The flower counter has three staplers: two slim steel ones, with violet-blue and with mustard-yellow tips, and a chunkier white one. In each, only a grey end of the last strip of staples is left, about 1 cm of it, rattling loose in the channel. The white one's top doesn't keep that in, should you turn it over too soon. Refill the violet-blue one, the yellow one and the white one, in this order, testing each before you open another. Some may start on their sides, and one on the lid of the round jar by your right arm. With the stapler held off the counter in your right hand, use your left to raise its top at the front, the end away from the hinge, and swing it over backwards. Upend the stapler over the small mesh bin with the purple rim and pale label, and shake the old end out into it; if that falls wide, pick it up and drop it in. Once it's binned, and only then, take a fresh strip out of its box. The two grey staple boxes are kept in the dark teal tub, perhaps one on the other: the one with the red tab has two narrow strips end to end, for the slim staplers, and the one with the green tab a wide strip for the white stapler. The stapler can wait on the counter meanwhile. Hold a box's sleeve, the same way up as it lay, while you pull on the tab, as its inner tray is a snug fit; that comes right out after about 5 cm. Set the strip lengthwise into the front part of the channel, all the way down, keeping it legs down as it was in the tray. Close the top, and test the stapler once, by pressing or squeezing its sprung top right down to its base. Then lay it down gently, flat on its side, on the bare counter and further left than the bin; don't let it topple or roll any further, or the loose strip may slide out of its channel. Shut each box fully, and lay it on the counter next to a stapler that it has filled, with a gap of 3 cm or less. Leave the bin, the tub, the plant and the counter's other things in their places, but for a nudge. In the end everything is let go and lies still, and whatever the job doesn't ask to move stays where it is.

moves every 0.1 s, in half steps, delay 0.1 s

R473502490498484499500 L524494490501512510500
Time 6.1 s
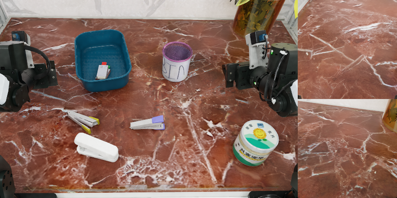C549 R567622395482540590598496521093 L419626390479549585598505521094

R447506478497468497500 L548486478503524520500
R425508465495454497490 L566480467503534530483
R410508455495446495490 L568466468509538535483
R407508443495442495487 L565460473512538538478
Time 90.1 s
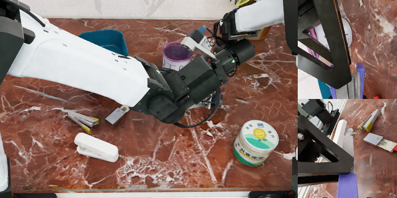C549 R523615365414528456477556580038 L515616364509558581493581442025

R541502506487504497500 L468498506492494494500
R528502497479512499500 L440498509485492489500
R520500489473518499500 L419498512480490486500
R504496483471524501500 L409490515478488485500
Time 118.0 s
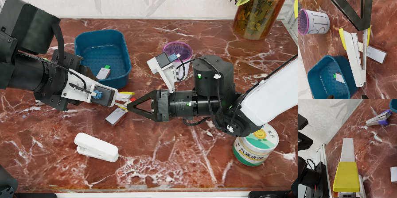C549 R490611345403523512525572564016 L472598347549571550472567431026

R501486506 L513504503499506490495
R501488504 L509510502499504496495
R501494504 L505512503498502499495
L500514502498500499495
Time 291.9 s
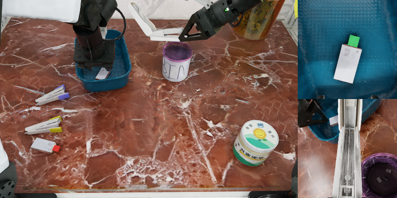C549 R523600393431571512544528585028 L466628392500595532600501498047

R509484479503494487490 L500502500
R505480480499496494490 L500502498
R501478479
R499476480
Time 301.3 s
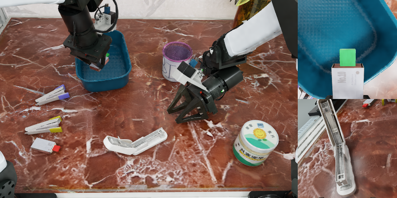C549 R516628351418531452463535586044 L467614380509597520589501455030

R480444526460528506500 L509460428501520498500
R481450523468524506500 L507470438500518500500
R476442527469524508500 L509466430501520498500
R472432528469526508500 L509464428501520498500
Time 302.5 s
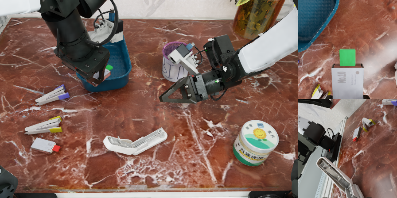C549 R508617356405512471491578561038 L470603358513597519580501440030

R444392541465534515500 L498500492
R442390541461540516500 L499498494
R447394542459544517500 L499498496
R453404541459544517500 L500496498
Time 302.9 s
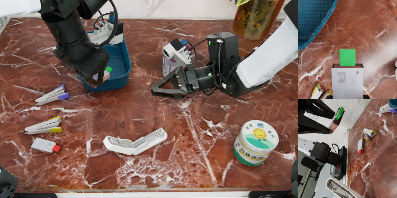C549 R501610359402507481498590544038 L470604357513598518579501438030

R468420537473536517500 L500496498
R478434534477534516500
R481444530479534514500
R485452522484530512500
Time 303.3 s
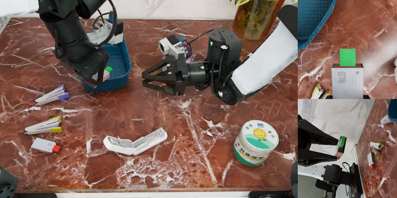C549 R497606362400504492502596526038 L470603357514597518578501437030

R485454520483530513500
R487452524481534515500
R489454521481536515500
R493456520481534515500
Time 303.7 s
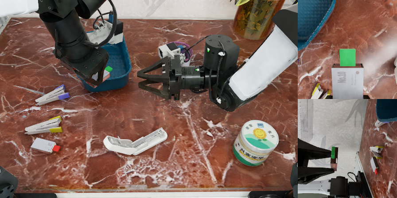C549 R494608363400506505506600504038 L470603357514597518578500437030

R495454522487532516500
R500446523498526517500
R501440520509518518500
R502436516517514518500
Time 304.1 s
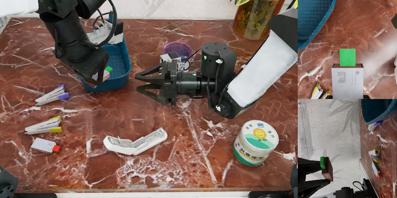C549 R493611364401509513508599491038 L470603357514597518578500437030

R501436514521510517500
R501438512521508517500
R501438510520508515500
R500442508520506515500
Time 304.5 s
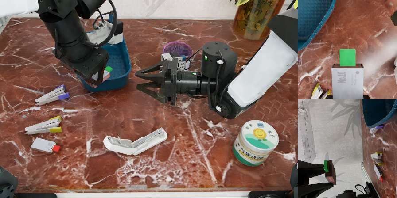C549 R493609365402507516506599491038 L470603357514597518578500437030

R499454504517504512500
R500472502510502508500
R500488500505500505500
R500496498
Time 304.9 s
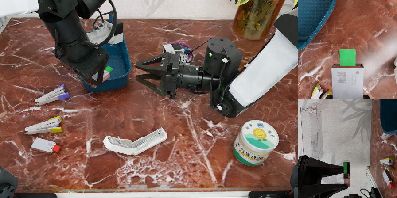C549 R493603366402501519500600498038 L470603357514597518578500437030

hold
R500504498
R500506500
R500508500
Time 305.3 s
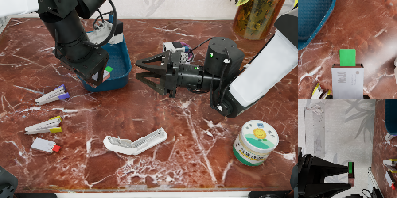C549 R493602366402499519499600500038 L470603357514597518578500437030

R500508500
R500508500
R500508500
R500508500
R500506500
R469510502
R441514503
R423514507
R439506513
R462500520498508500500
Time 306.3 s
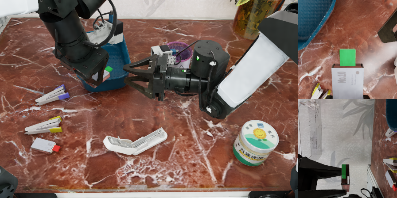C549 R484604364401499515499600499038 L470603357514597518578500437030

R469500524498508500500
R462500522498506499500
R464502519
R471502516
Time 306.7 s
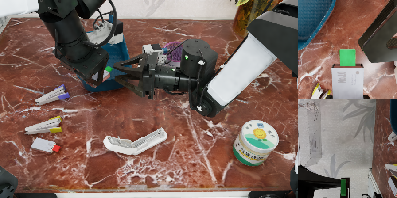C549 R479604366401499516499600499038 L470603357514597518578500437030

R483504513
R490504511
R494502510500504500495
R494500510500504500495
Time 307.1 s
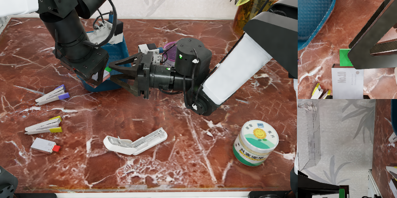C549 R477604366401500517500600498036 L470603357514597518578500437030

R494500510500504500495
R494498508500502500495
R494498508500502500495
R497498505
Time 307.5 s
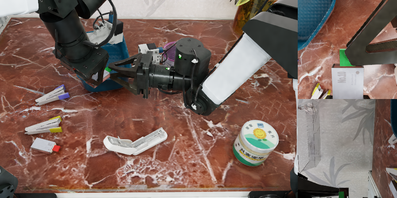C549 R477604367402500518500600498029 L470603357514597518578500437030

hold
hold
hold
R500500500500500500495
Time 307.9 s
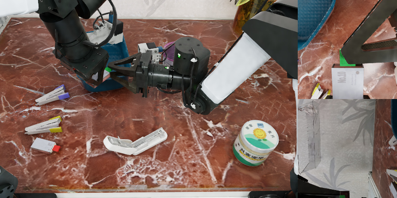C549 R477604368402500519500600498028 L470603357514597518578500437030

R500500500500500500495
R500500500500500500495
hold
hold
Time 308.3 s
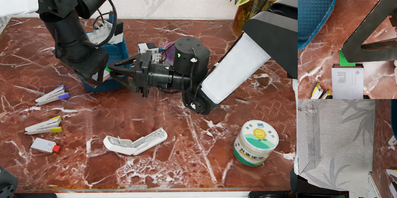C549 R477604368402500519500600498022 L470603357514597518578500437030

hold
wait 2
R500500500500500500495
R500500500500500500495
hold
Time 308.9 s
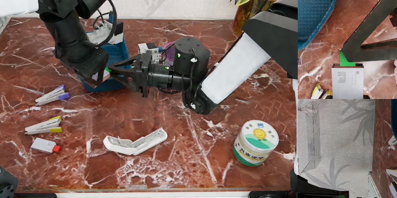C549 R477604368402500519500600498018 L470603357514597518578500437030

hold
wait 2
R500500500500500500495
R500500500500500500495
hold
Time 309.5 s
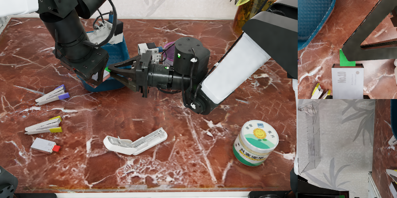C549 R477604368402500519500600498013 L470603357514597518578500437030

hold
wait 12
R500500500500500500495
R500500500500500500495
hold
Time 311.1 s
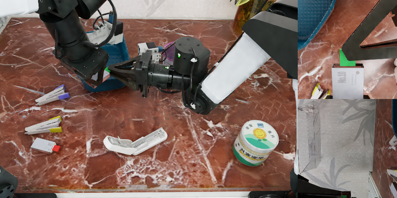C549 R477604368402499519499600499007 L470603357514597518578501437030

R500506498
R500506498
R500506500
R500506500500500498496
R500506500
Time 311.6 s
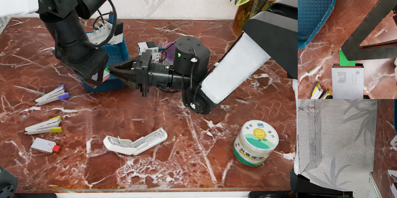C549 R477603368402499519499600499004 L470604357514597518578501437030

R500508500
R500506500
R500506500
R500506500498500499508
R500506500
R506506507
R512506516
R512506514
R515506517
R517506520
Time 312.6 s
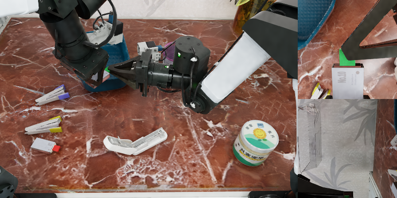C549 R477603368402499518499600499003 L470604357514597518578500437030

R520506524
R521506528
R522508530 L497500497
R524508531 L497502495
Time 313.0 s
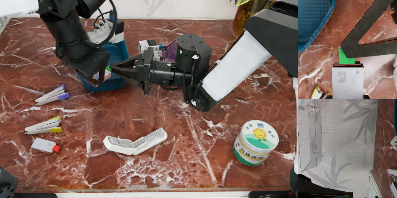C549 R478603369401499516499600499003 L471603358516597519578500438030

R522508530 L494502493
R521508526 L494502493
R518510522 L492502492
R518510522498506499500 L494502491
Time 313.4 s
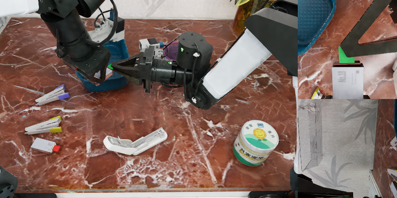C549 R478603370401499515499600499003 L472603358516597520578500438030

R518508522498506499500 L492502492
R518508524498506499500 L494502493
R513504517
R506502507 L501498504
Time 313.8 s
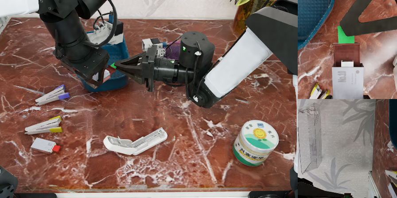C549 R480604372401500517499600498003 L470604356514597517578500438030

L501498506
L504496507
L504496507
L503496505
L503498505
L503498503
L503498505
L503498503
R503498505 L503498503
R508498508 L503498503
R511498512 L503498503
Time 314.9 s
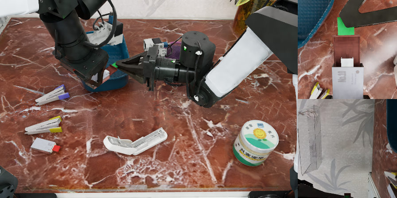C549 R481604373402500518499600498003 L470604356514597517578500438030

R513498511
R508500508
R505500503
hold
